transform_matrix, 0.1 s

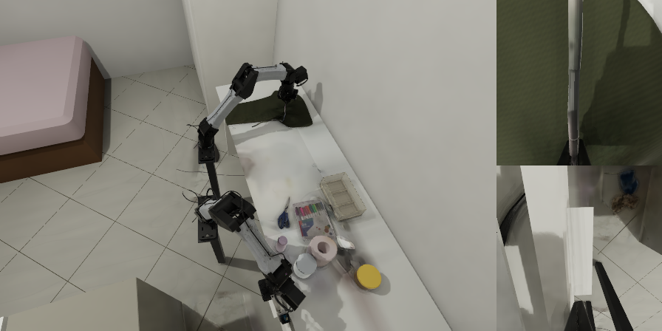R 237 -518 -8, -2 -8 -100, -98 -18 4, 0. L 466 440 50, 12 24 -96, 90 -44 0, 5. Camera 133 -652 1061, 6 56 -83, 99 -10 0
right matrix: 0.178 -0.984 -0.025 0.237 -0.981 -0.175 -0.082 -0.518 0.076 0.039 -0.996 -0.008; gripper: 0.000
left matrix: 0.422 0.899 0.116 0.466 0.866 -0.438 0.241 0.440 0.268 -0.001 -0.964 0.050; gripper: 0.005

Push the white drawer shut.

right matrix: 0.176 -0.984 -0.008 0.241 -0.982 -0.175 -0.071 -0.517 0.069 0.020 -0.997 -0.011
left matrix: 0.428 0.898 0.106 0.464 0.866 -0.440 0.237 0.438 0.259 -0.010 -0.966 0.051; gripper: 0.001
